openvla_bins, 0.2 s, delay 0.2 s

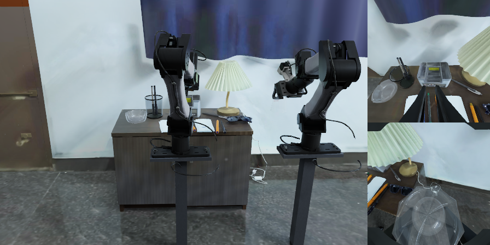R 412 -115 1376, -24 29 93, 96 -10 28, 60. L 6 -167 1408, -8 -1 100, 100 4 8, 20. Camera 691, -1 -94 -35

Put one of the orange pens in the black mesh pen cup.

128 128 128 128 128 128 136 142 135 123 116 131 129 57
